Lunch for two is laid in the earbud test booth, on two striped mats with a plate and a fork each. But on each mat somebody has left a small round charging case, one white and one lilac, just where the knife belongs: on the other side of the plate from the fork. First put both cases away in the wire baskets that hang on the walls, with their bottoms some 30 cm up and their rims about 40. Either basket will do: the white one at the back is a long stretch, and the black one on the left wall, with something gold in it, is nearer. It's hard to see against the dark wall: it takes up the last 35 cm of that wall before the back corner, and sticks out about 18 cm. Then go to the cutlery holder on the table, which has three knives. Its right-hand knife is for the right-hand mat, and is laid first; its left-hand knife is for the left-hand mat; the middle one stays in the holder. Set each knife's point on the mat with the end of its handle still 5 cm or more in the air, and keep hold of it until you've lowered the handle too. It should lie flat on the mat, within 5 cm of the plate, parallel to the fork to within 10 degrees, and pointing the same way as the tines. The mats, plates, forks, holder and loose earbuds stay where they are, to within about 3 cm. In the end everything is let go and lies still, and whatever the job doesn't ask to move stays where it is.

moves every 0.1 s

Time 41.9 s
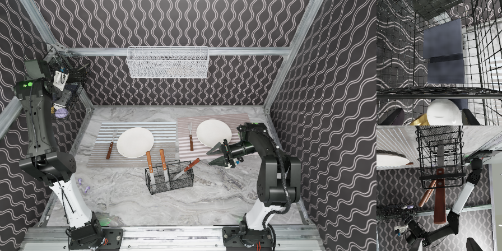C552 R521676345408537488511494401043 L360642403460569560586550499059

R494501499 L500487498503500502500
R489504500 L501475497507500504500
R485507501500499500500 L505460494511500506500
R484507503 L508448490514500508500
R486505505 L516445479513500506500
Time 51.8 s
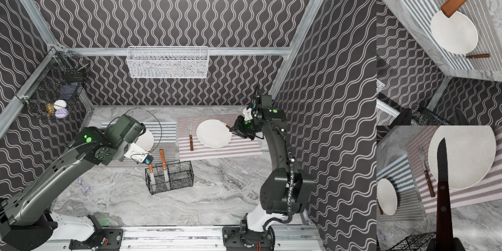C552 R549671377459581542582553479017 L443649351487573567443550434044

R531514531518491478500 L512519493491513519500
R530515528515493480500 L511518493492512517500
R533520531513494479500 L513518493492512518500
R534523535512494478500 L512516493492513518500
R532525534510495479500 L511515493492512517500
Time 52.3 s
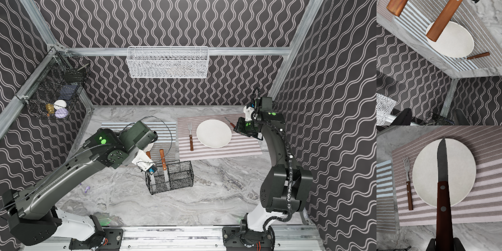C552 R557678383470582549592537493017 L449654348485576563427535441044

R534528535509495478500 L513514493492513517500
R536527537509495476500 L514513493493514517500
R534523535510496478500 L513511493493513516500
R533526533508497479500 L513513493493513518500
R531526530507497481500 L512513493493513518500
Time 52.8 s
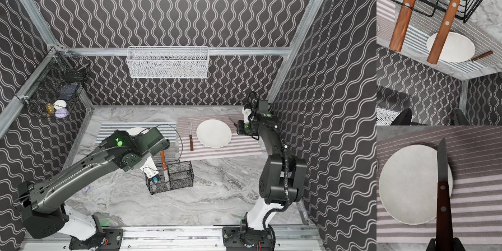C552 R565689391484584551598518502017 L457658345485578560414520452044

R529524529506498483500 L511513493493513518500
R524524523503499487500 L507516495492512518500
R519521518502500491500 L504516498493510517500
R516518515501500493500 L503516499493509516500
R514515512501501495500 L501513499494507514500
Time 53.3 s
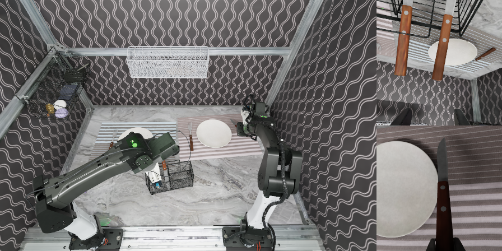C552 R568697395489586550599509505017 L461663344482580558407506463044

R513510511501501495500 L498512500495505513500
R513506510502501496500 L496511501495504511500
R513504510503501496500 L494512502495503511500
R512503510503501496500 L494513503495502511500
R511503510503501496500 L494515503495502511500
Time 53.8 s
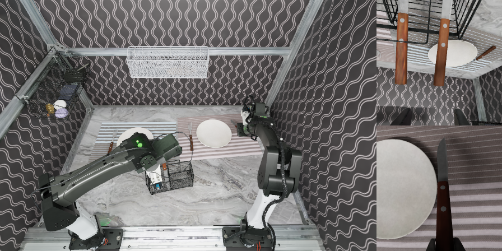C552 R569698395490586550599509505017 L462665344480580556406500466044

R511504509502501496500 L493514503495501511500
R511504509502501496500 L493512502496501510500
R511504509502501496500 L493510502496501509500
R511504509502501496500 L493509501496501508500
R511504509502501496500 L493509501497501508500
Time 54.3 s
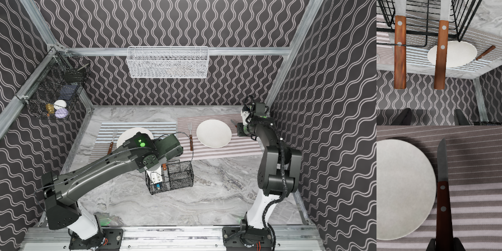C552 R569699396491586550600508505017 L462666345478580556406498467044

R510503508502501497500 L493509501497500508500
R507500507502501498500 L493509501497500508500
R504497505 L493509501497500508500
R502496504 L493509501497500508500
R501496504 L493509500497500508500
